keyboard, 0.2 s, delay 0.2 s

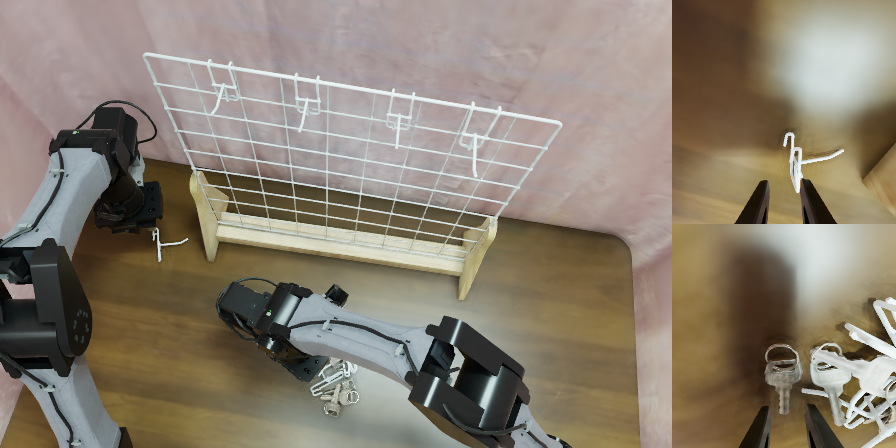R -50 926 162, 3 100 -2, 80 -4 -60, 26. L -323 884 379, -1 100 -1, 98 1 19, 24. Camera 947, 1 92 40, 100 -1 0

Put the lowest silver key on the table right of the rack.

R> x1
